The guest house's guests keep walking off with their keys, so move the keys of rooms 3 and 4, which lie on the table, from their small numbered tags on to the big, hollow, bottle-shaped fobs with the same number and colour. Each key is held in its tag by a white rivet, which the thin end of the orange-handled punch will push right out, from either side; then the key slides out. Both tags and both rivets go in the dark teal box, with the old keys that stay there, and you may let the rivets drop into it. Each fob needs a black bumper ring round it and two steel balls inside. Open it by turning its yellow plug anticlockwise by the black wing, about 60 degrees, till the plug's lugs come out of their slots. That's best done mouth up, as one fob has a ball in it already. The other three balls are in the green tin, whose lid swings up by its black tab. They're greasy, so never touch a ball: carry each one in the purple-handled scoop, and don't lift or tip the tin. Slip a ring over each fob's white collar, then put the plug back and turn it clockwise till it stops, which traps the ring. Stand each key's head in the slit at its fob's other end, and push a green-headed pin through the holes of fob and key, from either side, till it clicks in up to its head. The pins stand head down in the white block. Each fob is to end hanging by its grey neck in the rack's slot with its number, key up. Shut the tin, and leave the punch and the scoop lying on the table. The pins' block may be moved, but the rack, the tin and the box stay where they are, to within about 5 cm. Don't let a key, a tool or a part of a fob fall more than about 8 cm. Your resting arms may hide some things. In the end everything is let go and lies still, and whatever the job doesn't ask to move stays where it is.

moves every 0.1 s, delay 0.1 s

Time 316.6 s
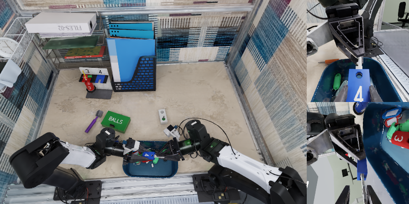C556 R506689309407531480532594495026 L498695311598515485485500401029

R500504500
hold
hold
hold
hold
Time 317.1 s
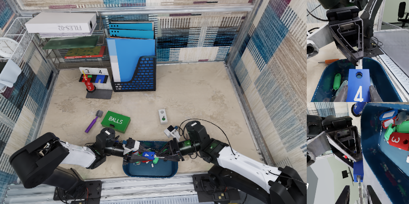C556 R506690309407531481533594494026 L498695311598515485485500401030

hold
R501500500500500500474
R501500500500500500474
R501501500500500500490
hold
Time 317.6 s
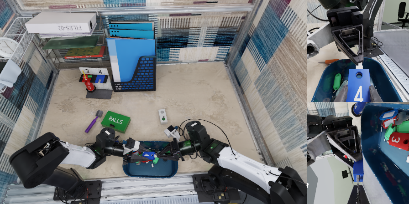C556 R506690309407531481533594494003 L498695311598515485485500401030

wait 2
R504498499
R508497498
R515495496
R520494494
R523493492
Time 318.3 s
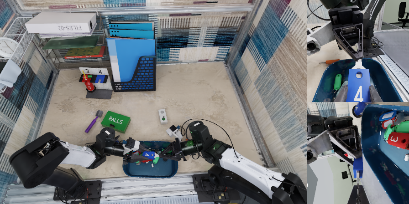C556 R509689309406531483532595495003 L498694311598515485485501401030

R525492491498497499498 L499500498
R517494489497496499498
R509495488497495500498
R503496487497494500498
R501494491499495501498
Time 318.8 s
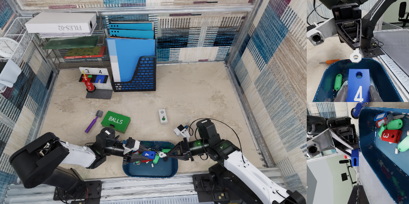C556 R516688309407532485533594494003 L498694311598515486485501401030

R500492494499496502498
R500491496500497502498
R499492497
R500495498
hold
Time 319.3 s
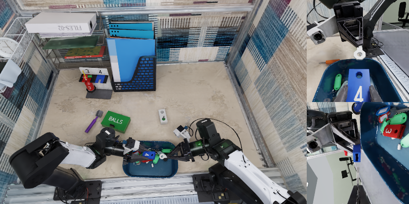C556 R516687307407531482533594495003 L498694311598515485485501401029

hold
hold
hold
hold
R503499514499503498498
R507499526498506495498
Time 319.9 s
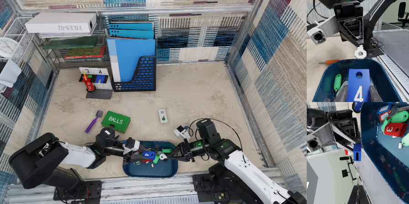C556 R516686307407531481533594494003 L498694311598515485485501401029

R513499546496510492498
R519501556494511489498
R523502562493511488498 L512499504498499505490
R524502562492510487498 L525497507497497510490
R524504558491510487498 L538497512497495520490
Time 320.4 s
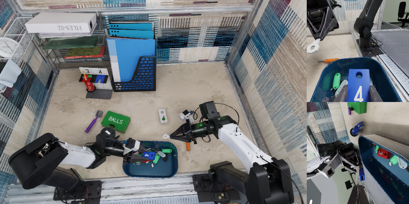C556 R521684331409540493540590481003 L499694311597517484485498401029

R524505556489509487498 L543502515498493529490
R521508544489508489498 L515525507499492539490
R518509534489506491498 L483549497499492546490
R512510514491504493498 L462568489499494543490
R507510502492502495498 L459569487500498536490
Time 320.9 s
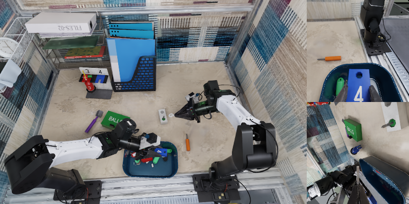C556 R527682355413549500546584471003 L509695313588546488490493401029

R505510495494501496498 L473557492501500523490
R504509495494501496498 L483549495502500514490
R504509496495501496498 L493534498502500508490
R504509497496501497498 L499517501503500503490
R503507497496501498498 L504503504504501500490
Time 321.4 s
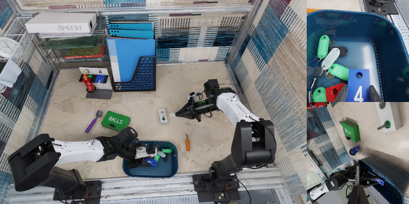C556 R528683355414551499548581468003 L499713308573567487494487401029

R502506498497501498498 L505500504504501499490
R501504498 L504501503
R500503498 L504502503
R500502498 L503502502
R500501499 L503501502
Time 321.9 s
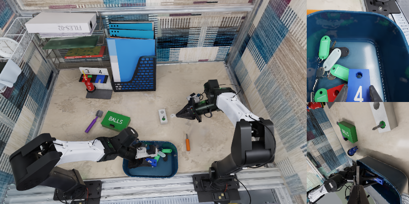C556 R529684355415553499550580466003 L499714309574567488493490401029

R499501499 L502499502
L502498501
L502498501
L502498501
L501498501
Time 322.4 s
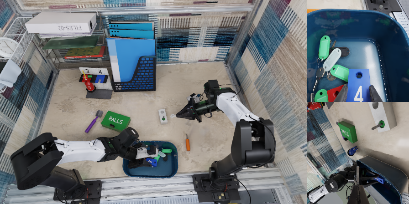C556 R529684354415553499550579465003 L500714309573567488493491401029

hold
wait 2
L500500500499500500516
L500500500499500500516
L500500500499500500514
hold
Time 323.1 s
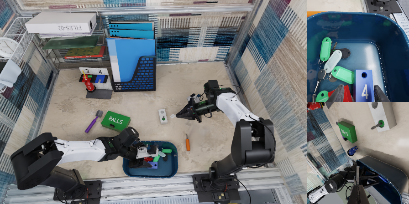C556 R529684354415553499550579464003 L500714310574567489493491401044

hold
hold
L499487499
L499474499
L488457504499496505500
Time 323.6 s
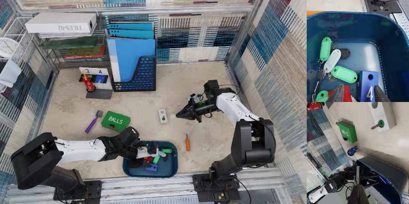C556 R529684354415553499550579464003 L500714310573567488493491401044

L476445509498493511500
L455448513495488522500
L437459517492484532500
L420477516487484541500
L410487513482485545500
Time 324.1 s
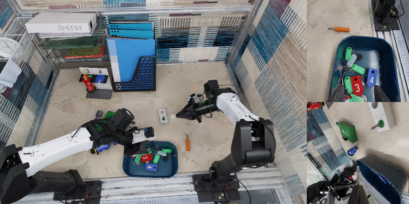C556 R529684354415553499550579464003 L494687319568574497505491401044

L404507511478487547500
L402524507474489547500
L406543501472493543500
L414550499472496538500
L425551500473499530500
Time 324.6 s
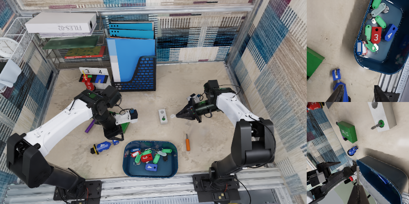C556 R529684354415553499550579464003 L464690330529595485534476409044

L433549502473500525500
L445540500477502518500
L456529497480503513500
L472511493487504508500
L483500490492504506500
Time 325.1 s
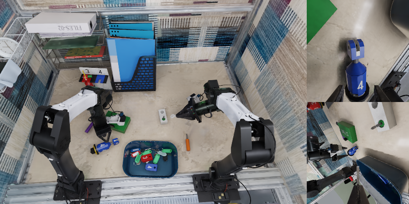C556 R529684354415553499550579464003 L443709335509591460546460421044

L489495487494504504500
L491494486494503504500
L491494486493502504500
L491494486493502504500
L492494487494501504500
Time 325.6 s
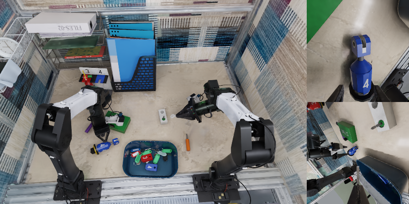C556 R529684354415553499550579464003 L441710335506590458545460420044

L495495490495501503500
L497497493497500502500
L498498496
hold
hold
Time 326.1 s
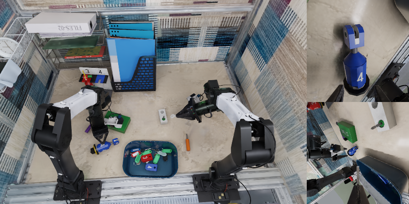C556 R529684354415553499550579464003 L440708332503588453545457422044

hold
hold
L501507498500500500508
L502514496500499500507
L501521494
L502525494
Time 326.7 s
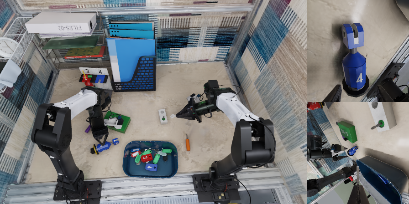C556 R529684354415553499550579464003 L439710331503588452545456422051

L503527496
L504527498502498499500
L504521500
L505514502
L505509502
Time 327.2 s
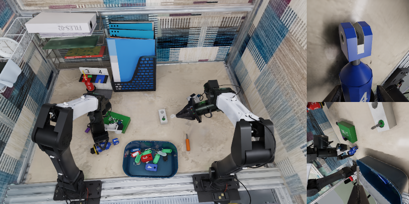C556 R529684354415553499550579464003 L439717328503588453546457423051

L504507501
L504507500
L504506499
L503505498
L503503498
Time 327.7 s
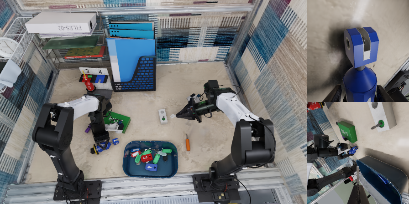C556 R529684354415553499550579464003 L439718329503589454546458422051

L502502499
hold
hold
hold
hold
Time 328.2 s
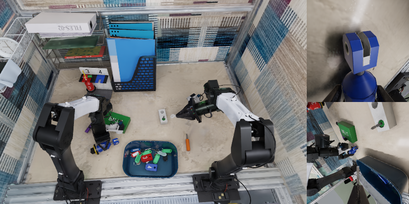C556 R529684354415553499550579464003 L440719329504588454547457423051

hold
L500499500500501500460
L500499500500501500460
L499500500500501500460
L499499500500500500460
L499499500500500500460
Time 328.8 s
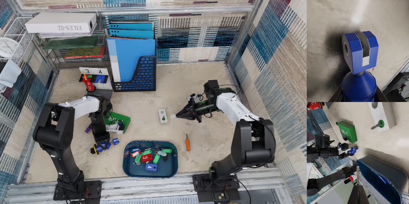C556 R529684354415553499550579464003 L440719329505588453547457423040

R510505499499499500498 L499487500
R519509499498499499498 L499474501
R513507510503490502498 L508461513510505501490
R502500521509481506498 L517450525520509502490
R487493530515477510498 L529446534532513501490
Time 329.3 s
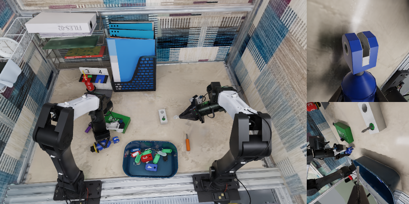C556 R533688355415553497550578463003 L440716330504589454546457422040

R479490527517476513498 L534446538537513501490
R475492514513483511498 L540447539539511499490
R476495507508489508498 L546447544542509496490
R484496499504495505498 L554454550545507491490
R491496501502498503498 L560460556547505487490
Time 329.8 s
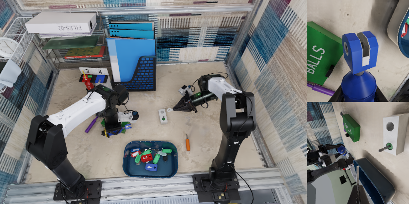C556 R526689366412545482547587487003 L456699342498600492526493404040

R496496503 L564475563547504483490
R498497502 L568487568548503480490
R498497502 L567502569547502478490
R498497502 L569506570548501475490
R498498502 L566504564550500472490
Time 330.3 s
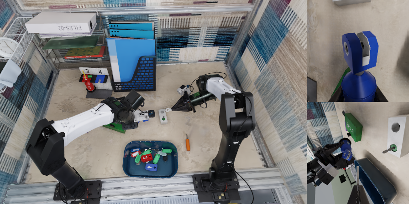C556 R524688366412543482545588489003 L479701357513591538516536408040

R498498501 L563498557551500469490
R499498501 L551481545549499468490
L544467538546498468490
L534457533538497472490
L524459526527497478490
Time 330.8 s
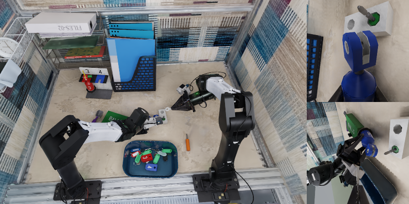C556 R524688366411543482545589490003 L492714367529567569522565427040

L518460521519498483490
L514462518515498486490
L511464516513498488490
L509467515512497490490
L508471513510497491490
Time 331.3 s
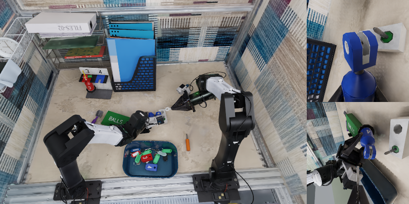C556 R524688366411543482545589490003 L495711370535555576528571435040

L506475511508498492490
L506479508507499493490
L506482506505499495490
L504487505504500496490
L503491503502500498490
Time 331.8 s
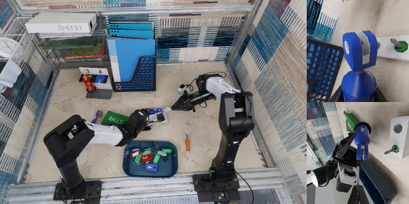C556 R524688366411543482545589490003 L496706372536548580533574441040

L503493502
L502495501
L502495501
L501495501
L501497500
